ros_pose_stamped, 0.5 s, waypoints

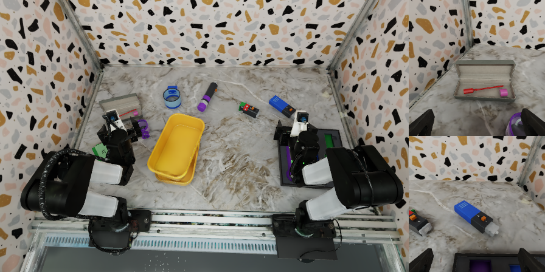R 350 -301 101, 96 -9 -25, -8 -100 5, 95. L 328 351 120, 89 40 -21, 40 -91 -6, 95. Camera -136 0 842, 50 3 -87, 3 -100 -2
right_pose: {position: {x: 0.3498, y: -0.3012, z: 0.1011}, orientation: {x: 0.791, y: -0.014, z: 0.610, w: 0.045}}
right_gripper: {position: 0.0948}
left_pose: {position: {x: 0.3283, y: 0.3513, z: 0.1204}, orientation: {x: -0.764, y: -0.141, z: -0.611, w: 0.152}}
left_gripper: {position: 0.0948}

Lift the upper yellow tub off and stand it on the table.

right_pose: {position: {x: 0.3527, y: -0.2893, z: 0.1070}, orientation: {x: 0.832, y: -0.043, z: 0.551, w: 0.044}}
left_pose: {position: {x: 0.3122, y: 0.3376, z: 0.1190}, orientation: {x: -0.835, y: -0.105, z: -0.519, w: 0.149}}
